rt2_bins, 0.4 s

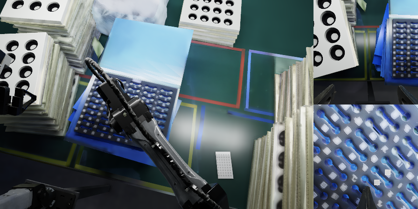R 335 91 300, 28 28 -92, 71 -71 1, 0. L 275 354 455, 47 -2 -88, -1 -100 2, 93. Camera 152 -64 943, 35 8 -93, 22 -97 0

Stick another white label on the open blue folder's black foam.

0 127 116 165 139 119 116 200 128 128 128 128 128 128 0
